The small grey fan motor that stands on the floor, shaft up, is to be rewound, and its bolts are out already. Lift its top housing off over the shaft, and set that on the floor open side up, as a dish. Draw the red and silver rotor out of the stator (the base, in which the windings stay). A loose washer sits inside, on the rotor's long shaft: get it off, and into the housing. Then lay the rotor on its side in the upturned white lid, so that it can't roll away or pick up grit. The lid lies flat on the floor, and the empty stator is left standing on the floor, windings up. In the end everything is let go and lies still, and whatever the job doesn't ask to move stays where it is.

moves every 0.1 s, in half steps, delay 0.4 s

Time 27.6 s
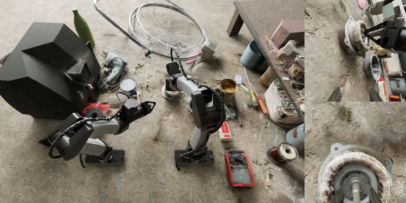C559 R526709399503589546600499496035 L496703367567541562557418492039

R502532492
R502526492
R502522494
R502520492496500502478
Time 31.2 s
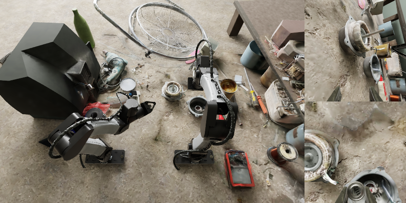C559 R554697388502593538600500495024 L496703367567541562557418492039

R518534493500498502490
R518532491
R514526493
R510522491500498502490
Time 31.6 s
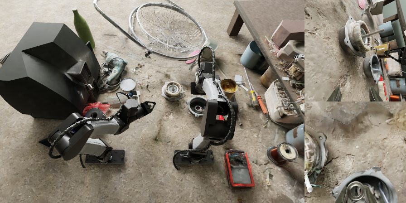C559 R558704387502593538600500496024 L496703367567541562557418492039

R507520490498498502490
R507520490496498502490
R507522488
R507524484494500502490
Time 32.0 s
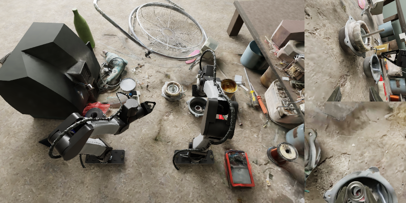C559 R561708385502593537600500495024 L496703367567541562557418492039

R505520484
R503514488
R503510490
R504508492
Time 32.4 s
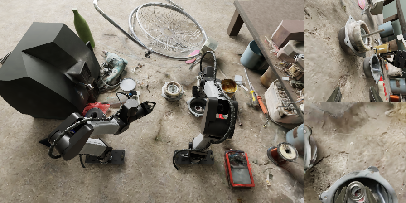C559 R561710385502593536600500495024 L496703367567541562557418492039

R504508492
R504508492
R504508492
R502506494
